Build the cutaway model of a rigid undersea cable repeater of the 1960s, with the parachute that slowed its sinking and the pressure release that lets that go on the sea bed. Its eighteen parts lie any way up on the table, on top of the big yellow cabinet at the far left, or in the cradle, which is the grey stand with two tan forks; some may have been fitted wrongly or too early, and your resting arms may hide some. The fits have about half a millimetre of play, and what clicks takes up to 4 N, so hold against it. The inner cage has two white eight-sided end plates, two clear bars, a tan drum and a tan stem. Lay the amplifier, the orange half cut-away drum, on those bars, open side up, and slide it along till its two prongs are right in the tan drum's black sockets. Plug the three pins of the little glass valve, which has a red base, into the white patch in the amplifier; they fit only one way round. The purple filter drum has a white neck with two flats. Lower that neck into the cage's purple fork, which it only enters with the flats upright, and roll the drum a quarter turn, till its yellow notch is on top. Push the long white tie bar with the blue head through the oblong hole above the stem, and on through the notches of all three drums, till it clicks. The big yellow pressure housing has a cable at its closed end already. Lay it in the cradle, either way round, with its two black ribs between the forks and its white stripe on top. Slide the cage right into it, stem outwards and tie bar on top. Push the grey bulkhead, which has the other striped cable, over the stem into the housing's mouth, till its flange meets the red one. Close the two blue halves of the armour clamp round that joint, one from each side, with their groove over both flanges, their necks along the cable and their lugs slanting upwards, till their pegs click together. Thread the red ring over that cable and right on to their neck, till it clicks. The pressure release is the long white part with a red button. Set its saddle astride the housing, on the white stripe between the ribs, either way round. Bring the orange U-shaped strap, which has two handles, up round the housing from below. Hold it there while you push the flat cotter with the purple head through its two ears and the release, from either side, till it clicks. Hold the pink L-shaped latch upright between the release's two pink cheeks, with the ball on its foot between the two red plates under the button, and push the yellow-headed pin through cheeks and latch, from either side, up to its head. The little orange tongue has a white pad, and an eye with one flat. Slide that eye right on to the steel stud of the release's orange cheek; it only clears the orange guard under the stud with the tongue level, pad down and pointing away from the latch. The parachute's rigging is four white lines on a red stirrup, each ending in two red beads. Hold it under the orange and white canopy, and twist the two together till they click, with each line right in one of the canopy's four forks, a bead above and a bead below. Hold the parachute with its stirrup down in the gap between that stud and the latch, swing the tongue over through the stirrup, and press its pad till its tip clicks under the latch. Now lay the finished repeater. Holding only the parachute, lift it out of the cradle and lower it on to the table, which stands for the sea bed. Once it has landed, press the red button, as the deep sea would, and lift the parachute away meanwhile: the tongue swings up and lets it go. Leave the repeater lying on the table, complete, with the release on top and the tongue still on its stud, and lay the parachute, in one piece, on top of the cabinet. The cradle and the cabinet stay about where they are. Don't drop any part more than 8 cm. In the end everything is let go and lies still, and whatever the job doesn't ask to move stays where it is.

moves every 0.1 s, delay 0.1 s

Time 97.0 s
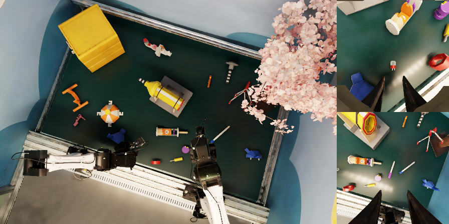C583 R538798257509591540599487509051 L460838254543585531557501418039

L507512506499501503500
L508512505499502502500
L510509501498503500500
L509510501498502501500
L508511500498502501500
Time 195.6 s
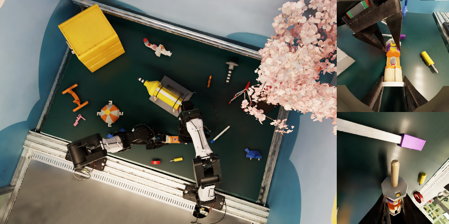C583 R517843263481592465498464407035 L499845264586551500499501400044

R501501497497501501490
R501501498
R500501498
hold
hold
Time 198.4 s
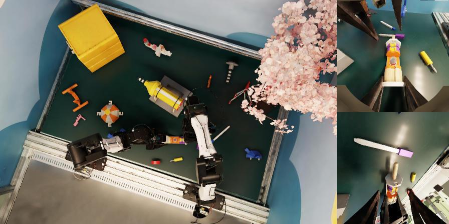C583 R523834264484592464508465407058 L499845263586551499498501400044

R526490501520481495492
R527493503521481494500
R528496505521481493493
R528497508522481492495
R528500509522481490493
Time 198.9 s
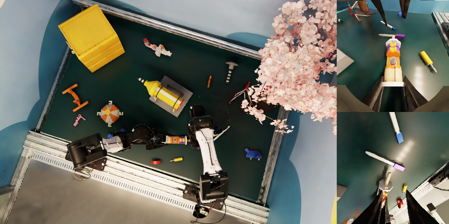C583 R533831260496597478529480406045 L499845263586551499498501400044

R528502510522481490495
R528505510522481488493
R529507511522482488500
R528507512521483487500
R526505514520485488500
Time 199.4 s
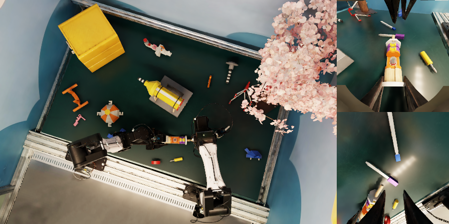C583 R542835256509599495548491413036 L499845263586551499498501400044

R522503516519487489500
R516499518516491492500
R513497517514493492500
R512497516513494493500
R513498512513495493500
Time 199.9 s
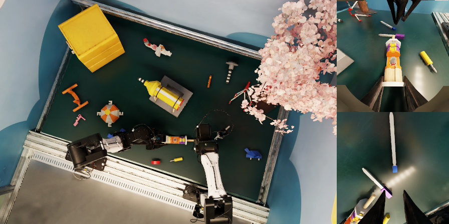C583 R548838256519598507560495420036 L499845263586551499498501400044

R512497511513495493500
R513496511513496493500
R512496513513496493500
R511496513512497495500
R508494514510498496500
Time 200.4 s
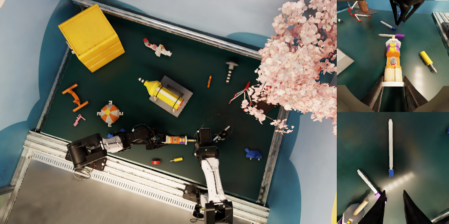C583 R551840255523596513564494424036 L499845263586551499498501400044

R506493514510499497500
R504492514509500498500
R504493513509501498500
R504493513509501498500
R503494511507501499500
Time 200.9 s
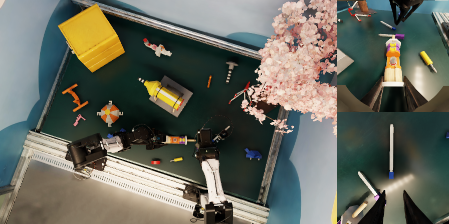C583 R552840256525595517566496425036 L499845263586551499498501400044

R502496507505501499500
R501499504
R501500502
hold
hold
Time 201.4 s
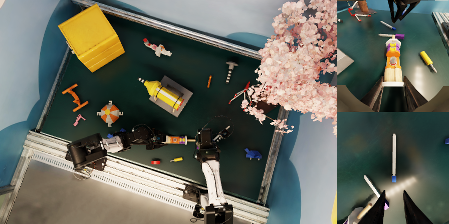C583 R553839258527594522565499424036 L499845263586551499498501400044

hold
hold
R502507501499500502500
R504514503498500503500
R503514503498499503500
R500517504497498503500
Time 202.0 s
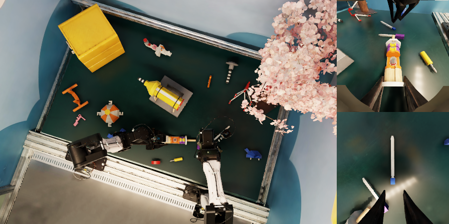C583 R555840259527594522564499423036 L499845263586551499498501400044

R497516504497498504500
R497516504498498504500
R497516503498498503500
R497515503499498503500
R497512503499498503500
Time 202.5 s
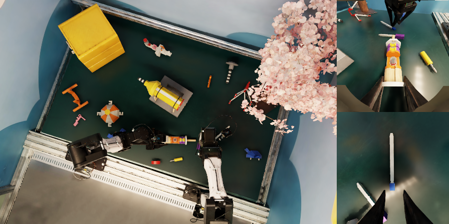C583 R556844260526594520564499423036 L499845263586551499498501400044

R498512503499498503500
R498512503499498502500
R497512502498498502500
R496510501498499502500
R496507502498499502500
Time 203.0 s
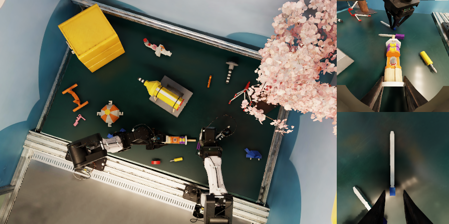C583 R557847260526594521564499424036 L499845263586551499498501400044

R496505501498499503500
R496505500498499502500
R496505501499499502500
R496505501499499502500
R496504501
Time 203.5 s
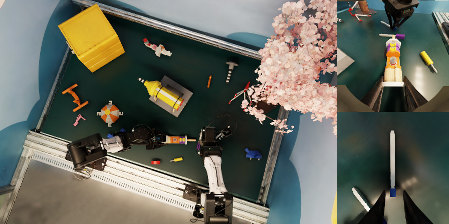C583 R557848260525595520564499423036 L499845264586551499498501400044

R497503500
R498501500
hold
hold
hold
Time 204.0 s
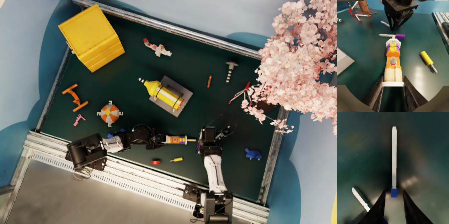C583 R556848261524595520565500424036 L499845264586551499498501400044

R500500500499500500464
R500500500499500500464
R500500500500500500486
R500500500500500500490
R500500500500500500490
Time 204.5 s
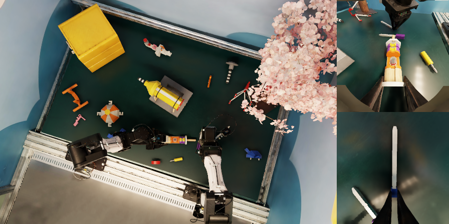C583 R556849261524595520565500424011 L499845264586551499498501400044

R500500500500500500489
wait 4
R500488500
R500476499499499500490
R501472500497492500490
R501470501496485500490
R502477499493480500490
R502483497491477500490
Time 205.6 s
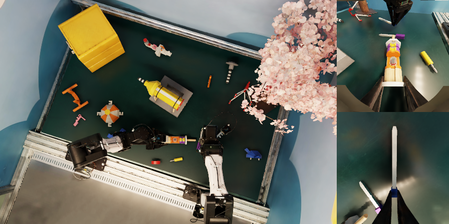C583 R556843261522596518571497430011 L499845264586551499498501400044

R502487497491475501490
R501489497492474501490
R501490498492474502490
R500490499492474502490
R500489500493473502490
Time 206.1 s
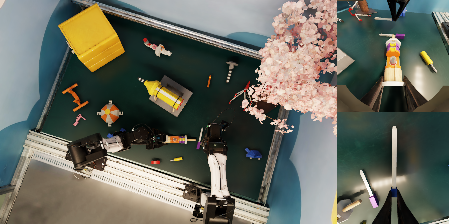C583 R557839260516598513588492453011 L499845264586551499498501400044

R500490499493473503490
R500490498493473503490
R500490498493473503490
R499490499494473504490
R499490498495473504490
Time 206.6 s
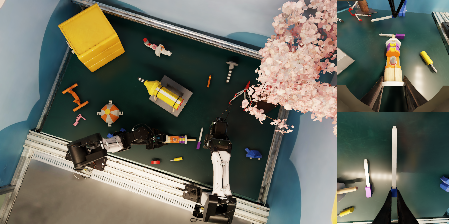C583 R558836261510599508598491484011 L499845264586551499498501400044

R499491498495473505490
R499491498496472505490
R499492498496472506490
R499493498497472506490
R498493498497472507490
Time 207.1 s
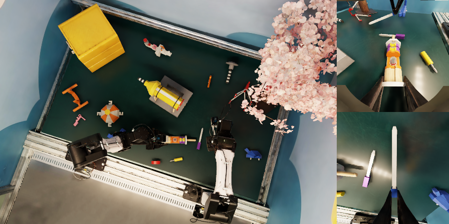C583 R559834261504600505599496516011 L499845264586551499498501400044

R497493499498472507490
R497494499499472507490
R497494499499472507490
R497495499500472508490
R497495499500473508490
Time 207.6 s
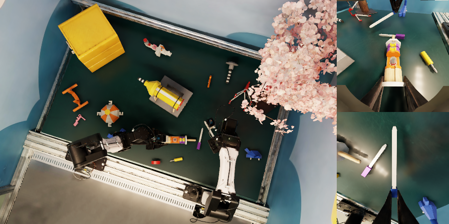C583 R559833261497600503590501544011 L499845264586551499498501400044

R497496499501473509490
R496496499501473509490
R496497499502472509490
R496497499503472509490
R496497499503472509490
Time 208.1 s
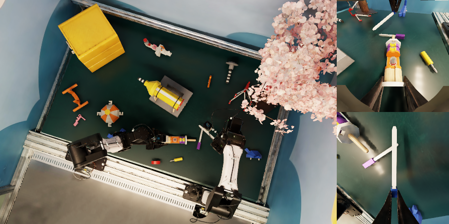C583 R560834261489599501568507573011 L499845264586551499498501400044

R496497499504473510490
R496496500504473510490
R496496499505473510490
R495496499506473510490
R495496498506474510490
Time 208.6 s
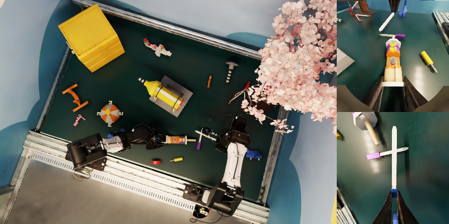C583 R561834262481598500541508591011 L499845264586551499498501400044

R495496498506474511490
R495496499507474511490
R490501499506477510490
R486504499505481509490
R484505498504486508490
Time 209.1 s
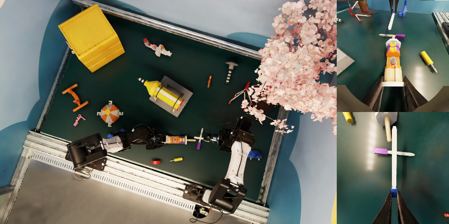C583 R561835263473596501512502599011 L499845264586551499498501400044

R485507497502492506490
R485508496500496506490
R484508496499498505490
R484507497499498505490
R484508496499499505490
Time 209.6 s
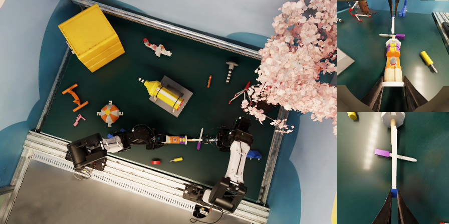C583 R559838263471596502504499600011 L499845264586551499498501400044

R485507496499500504490
R487504496498500504490
R489501496498501504490
R491500497498501504490
R492500496498501504490
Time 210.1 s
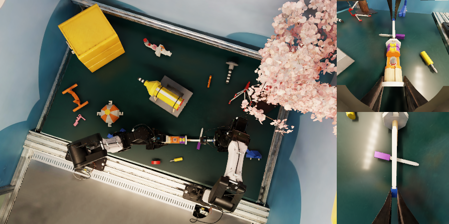C583 R557840263471596502501498600011 L499845264586551499498501400044

R492499496498502504490
R492500495498501504490
R493500495497501503490
R495500495498501503490
R497500496
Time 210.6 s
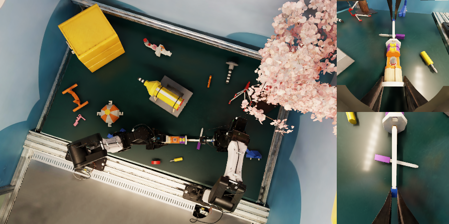C583 R555840263468595502502499600011 L499845264586551499498501400044

R499500497
hold
hold
hold
hold
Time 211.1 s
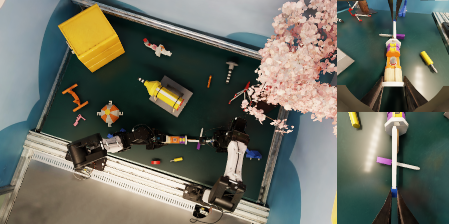C583 R554840262467594501503500600011 L499845264586551499498501400044

R499501503499499500490
R498503505498499501490
R498503506
R499500507
R500496508
R500495508
R500495508
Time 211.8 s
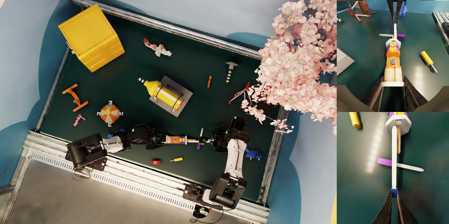C583 R554842262465594497503504600011 L499845264586551499498501400044

R500495507
R501496506
R501498503
hold
hold
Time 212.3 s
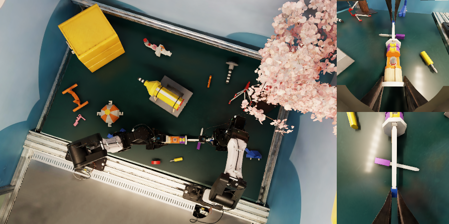C583 R554841263466594499502502600011 L499845264586551499498501400044

hold
R498500500
R497500500
R497500500
R498500500
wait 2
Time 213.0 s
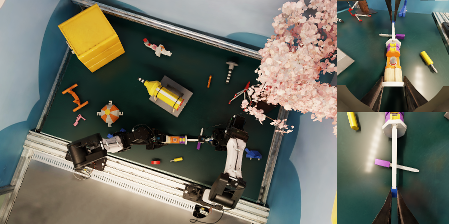C583 R553841263466594498502502600011 L499845264586551499498501400044

hold
R498500500
R497500500
R497500500
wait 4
R498500499
R497500500
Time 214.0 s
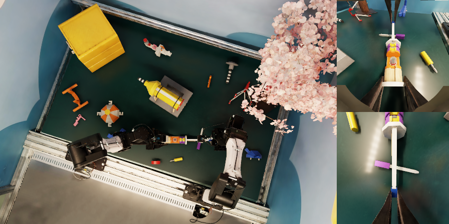C583 R552841263466594498502503600011 L499845264586551499498501400044

R497499500
hold
hold
hold
hold
R498499500
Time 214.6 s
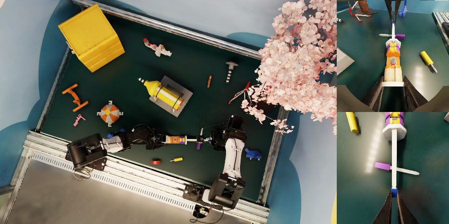C583 R551841263466594498502503600011 L499845264586551499498501400044

R495500500
R493500500
R492500501
R494500501
R497500500
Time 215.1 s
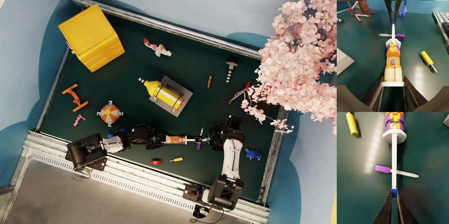C583 R549841264466594499502502600011 L499845264586551499498501400044

hold
hold
hold
R494499500
R489499500500500498490
